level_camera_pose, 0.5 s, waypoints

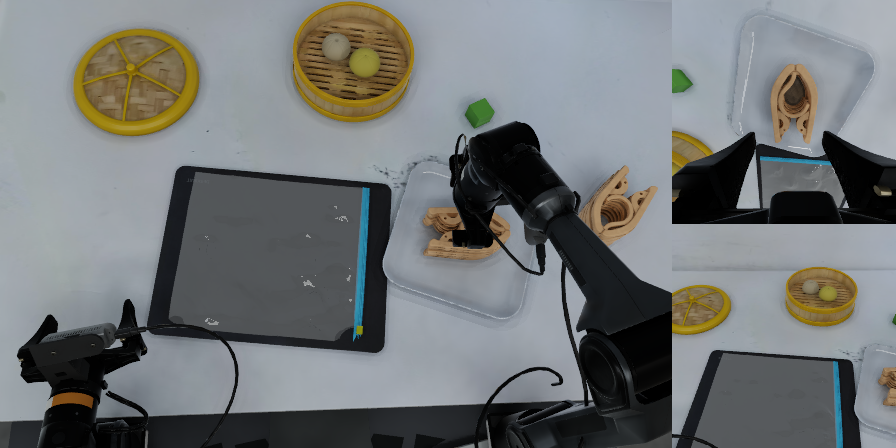R 227 797 316, -1 100 5, -2 5 -100, 86. L -294 810 156, -14 45 88, -98 8 -19, 100. Camera 901, 5 94 35, 100 -5 0
R557699329499600505498505400086 L426703289486545588402508481100

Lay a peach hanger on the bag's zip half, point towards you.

R556710327501600499497499400086
